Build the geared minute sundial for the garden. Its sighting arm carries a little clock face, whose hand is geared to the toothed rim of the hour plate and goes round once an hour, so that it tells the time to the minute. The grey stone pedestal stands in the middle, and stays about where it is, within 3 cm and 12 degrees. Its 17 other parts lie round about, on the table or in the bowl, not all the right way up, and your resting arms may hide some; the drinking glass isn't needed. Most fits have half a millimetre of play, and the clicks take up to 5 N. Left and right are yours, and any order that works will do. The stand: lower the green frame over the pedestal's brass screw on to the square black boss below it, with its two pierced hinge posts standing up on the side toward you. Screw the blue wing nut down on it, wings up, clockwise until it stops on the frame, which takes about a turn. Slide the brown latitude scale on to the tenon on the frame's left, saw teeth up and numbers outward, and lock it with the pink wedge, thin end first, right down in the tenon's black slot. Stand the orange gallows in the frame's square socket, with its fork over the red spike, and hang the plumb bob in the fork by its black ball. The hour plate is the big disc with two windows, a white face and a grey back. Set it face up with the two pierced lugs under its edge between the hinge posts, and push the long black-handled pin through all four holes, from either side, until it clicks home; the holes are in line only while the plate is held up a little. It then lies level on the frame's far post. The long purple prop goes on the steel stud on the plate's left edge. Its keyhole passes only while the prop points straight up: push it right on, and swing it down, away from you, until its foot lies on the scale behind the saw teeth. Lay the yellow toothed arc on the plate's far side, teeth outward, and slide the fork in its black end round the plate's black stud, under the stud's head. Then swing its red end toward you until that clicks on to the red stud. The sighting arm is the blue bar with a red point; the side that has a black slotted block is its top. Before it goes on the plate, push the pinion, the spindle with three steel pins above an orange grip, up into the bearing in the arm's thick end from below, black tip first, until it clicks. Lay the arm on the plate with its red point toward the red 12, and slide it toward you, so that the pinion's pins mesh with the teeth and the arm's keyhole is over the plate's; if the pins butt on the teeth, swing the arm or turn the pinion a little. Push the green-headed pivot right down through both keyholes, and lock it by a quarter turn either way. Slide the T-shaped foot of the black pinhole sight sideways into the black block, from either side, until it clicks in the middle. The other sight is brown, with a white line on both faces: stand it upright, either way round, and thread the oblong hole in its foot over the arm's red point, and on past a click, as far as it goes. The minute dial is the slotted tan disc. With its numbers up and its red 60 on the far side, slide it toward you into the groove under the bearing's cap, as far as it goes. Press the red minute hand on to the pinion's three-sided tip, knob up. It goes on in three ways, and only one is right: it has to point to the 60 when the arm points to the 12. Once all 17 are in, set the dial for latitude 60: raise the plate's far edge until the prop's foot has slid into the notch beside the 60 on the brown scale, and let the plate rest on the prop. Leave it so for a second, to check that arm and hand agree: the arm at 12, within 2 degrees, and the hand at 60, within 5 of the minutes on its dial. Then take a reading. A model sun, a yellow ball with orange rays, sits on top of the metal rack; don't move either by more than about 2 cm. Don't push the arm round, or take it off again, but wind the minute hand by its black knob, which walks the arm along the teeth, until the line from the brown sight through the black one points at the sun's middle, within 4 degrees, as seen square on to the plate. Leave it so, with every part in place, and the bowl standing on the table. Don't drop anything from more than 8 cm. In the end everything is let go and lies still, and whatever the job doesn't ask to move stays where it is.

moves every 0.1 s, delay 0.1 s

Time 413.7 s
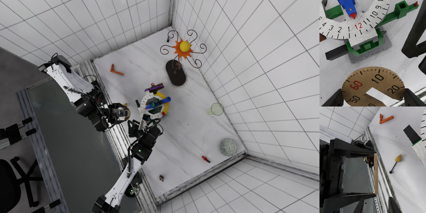C580 R459699265441542569563577507030 L449705274562578507500509400077

R497509514
R496507513
R496506512
R496506510
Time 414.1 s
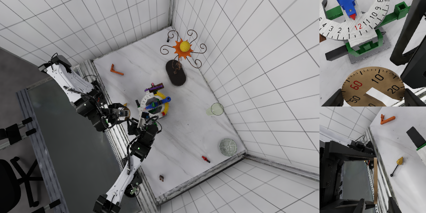C580 R457700268440541569563578508030 L449704274563578507500509400077

R497507509
R495507508
R497506507
R497506506
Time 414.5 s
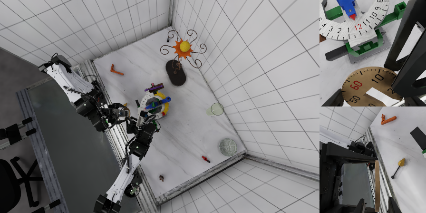C580 R455701269440541569563578507030 L449704274563578507500509400077

R496506504499499501500
R497506503
R499505503
R500504503
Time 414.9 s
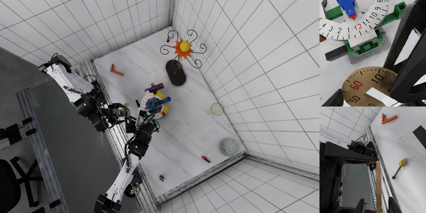C580 R454702270440541569562578507030 L449704274563578507500509400077

R500504503
R500504503
R500504503
R500504503
R500503502
R499503502
R499503502
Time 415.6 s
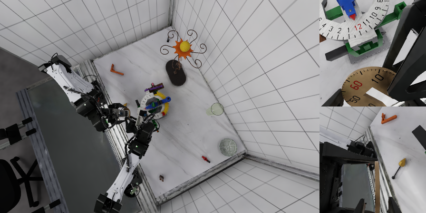C580 R454702270440542568562578507030 L449704274563578507500509400077

R499502502
R500502502
R500502502
R499502501
R499502501
R499502501
R499502501
R500502501
R499502501
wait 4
R500501501499500500470
R500500501500500500470
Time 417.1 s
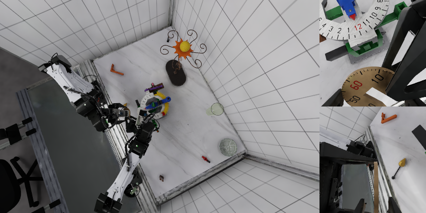C580 R454703270440542568562578507011 L449704274563578507500509400077

R500500500500500500489
hold
hold
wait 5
L500500500500500500514
